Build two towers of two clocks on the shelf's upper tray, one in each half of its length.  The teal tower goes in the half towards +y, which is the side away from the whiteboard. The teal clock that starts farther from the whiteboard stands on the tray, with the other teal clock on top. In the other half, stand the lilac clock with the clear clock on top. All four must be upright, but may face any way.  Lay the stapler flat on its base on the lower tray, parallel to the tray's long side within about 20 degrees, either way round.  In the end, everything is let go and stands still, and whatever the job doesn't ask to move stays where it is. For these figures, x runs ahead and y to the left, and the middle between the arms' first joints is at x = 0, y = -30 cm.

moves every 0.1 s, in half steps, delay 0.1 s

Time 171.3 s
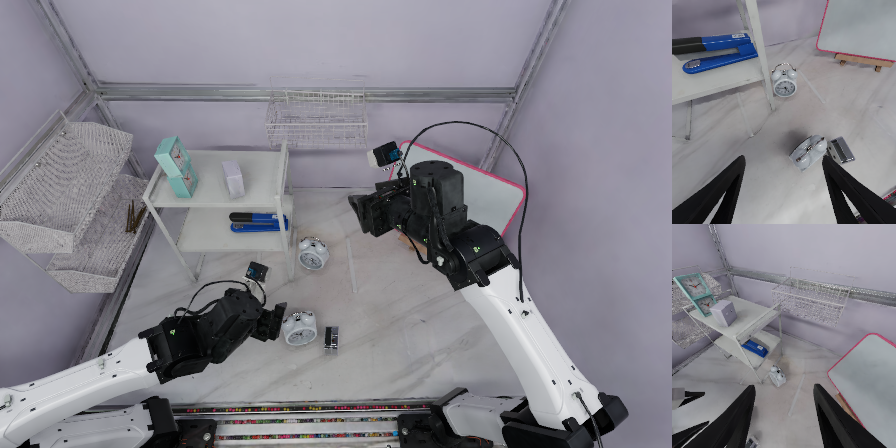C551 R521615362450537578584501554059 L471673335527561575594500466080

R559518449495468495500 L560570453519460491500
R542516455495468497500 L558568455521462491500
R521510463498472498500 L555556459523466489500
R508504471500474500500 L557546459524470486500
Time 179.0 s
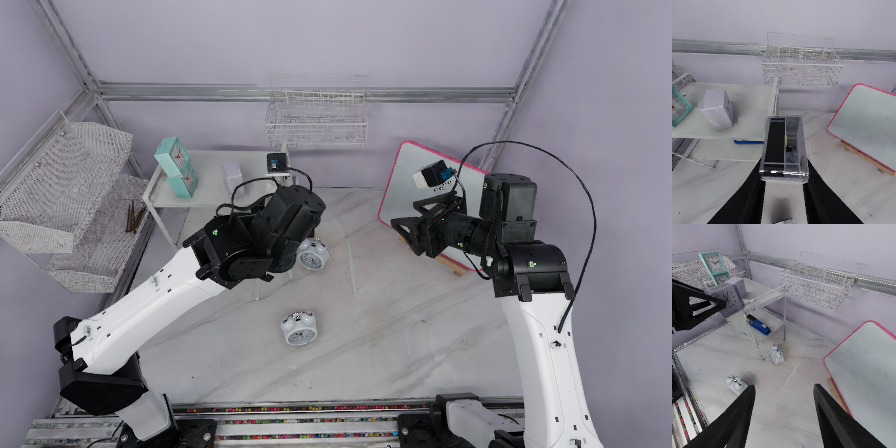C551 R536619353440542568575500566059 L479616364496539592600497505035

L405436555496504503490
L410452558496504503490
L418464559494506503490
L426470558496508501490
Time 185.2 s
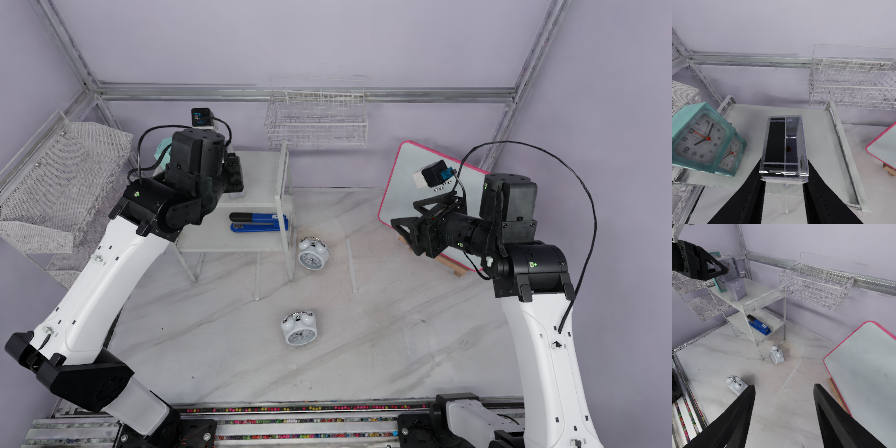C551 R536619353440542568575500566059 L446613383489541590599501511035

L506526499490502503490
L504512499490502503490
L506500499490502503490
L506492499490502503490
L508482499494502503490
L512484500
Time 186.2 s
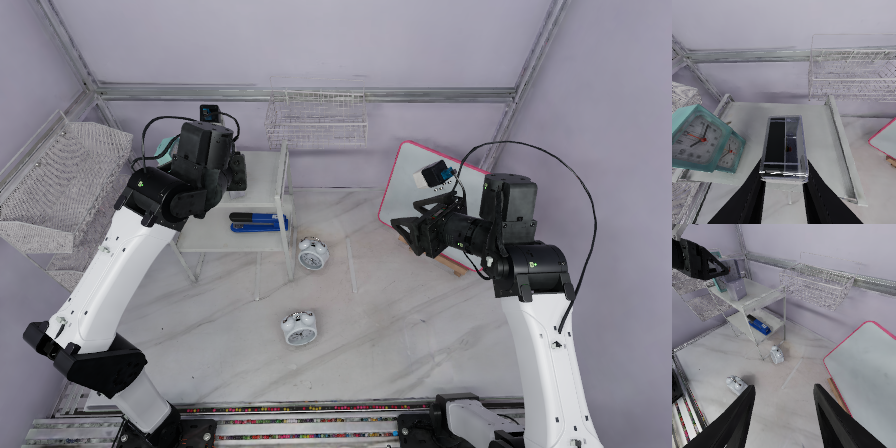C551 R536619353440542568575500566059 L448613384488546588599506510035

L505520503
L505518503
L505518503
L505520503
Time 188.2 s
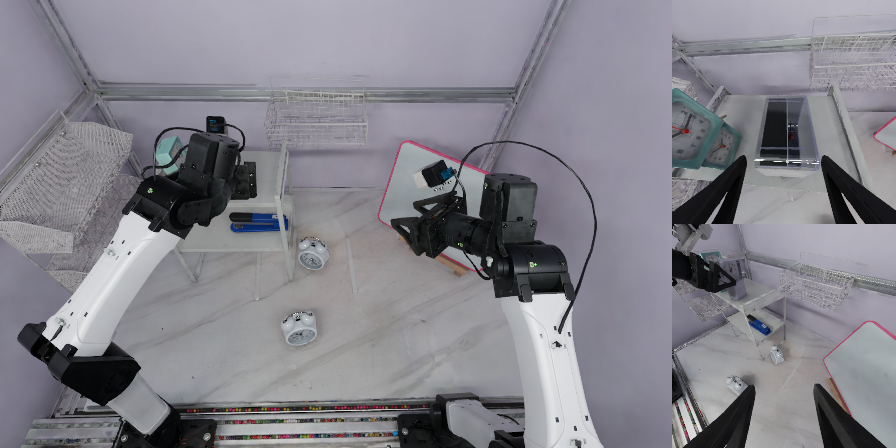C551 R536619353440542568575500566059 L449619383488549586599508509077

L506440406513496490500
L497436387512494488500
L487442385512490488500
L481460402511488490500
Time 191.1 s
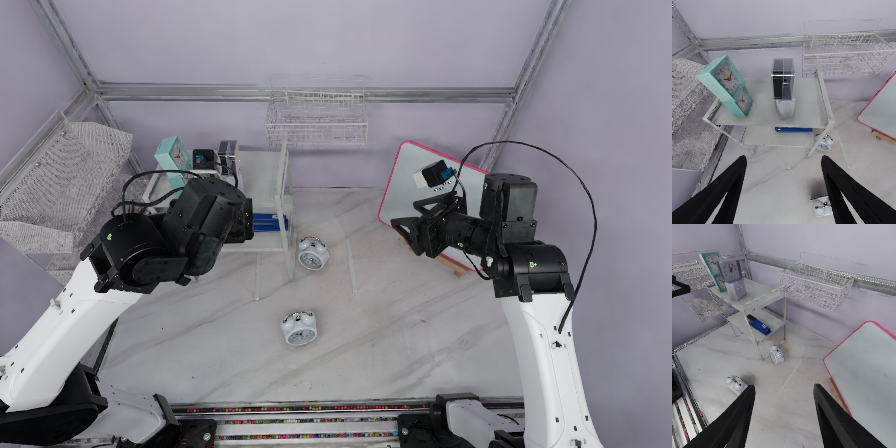C551 R536619353440542568575500566059 L452614354489547588599507509077

L500486502503500495500
L500488502503500495500
L500488502
L500490502
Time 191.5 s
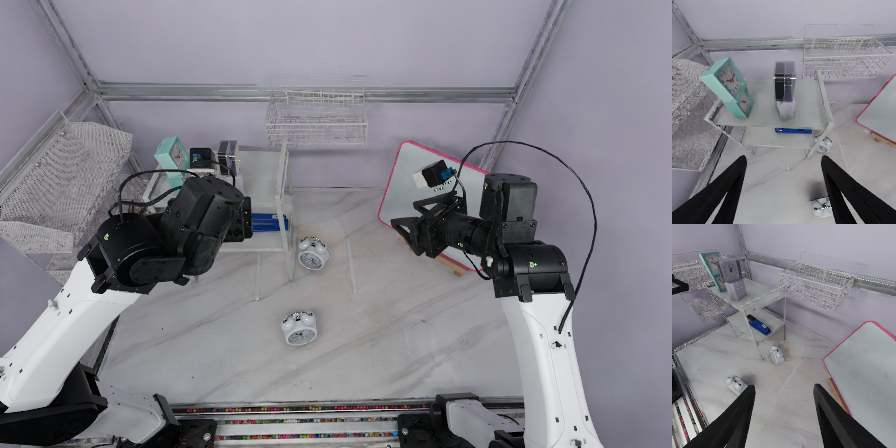C551 R536619353440542568575500566059 L452613354489546588599506510077

L500490502
L500490502
L500490502
L500490502
L500490502
L500492502
L502496502
hold
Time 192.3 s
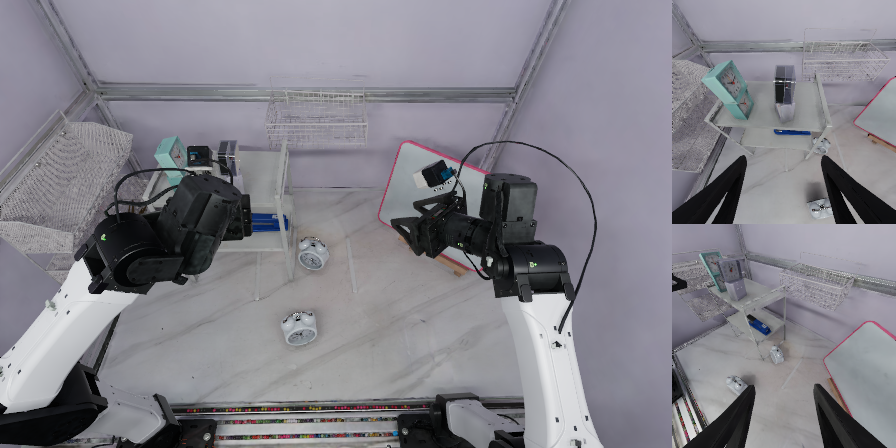C551 R536619353440542568575500566059 L452612354489545589599504510077

hold
hold
hold
hold
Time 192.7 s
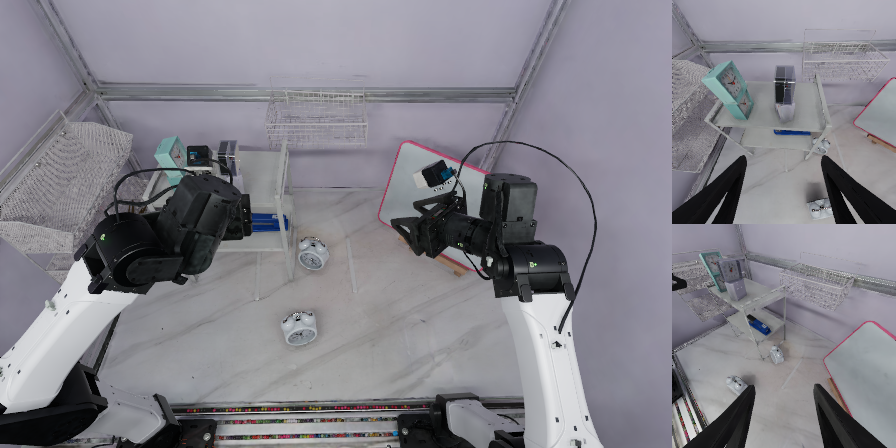C551 R536619353440542568575500566059 L452611354489545589599504510077

done
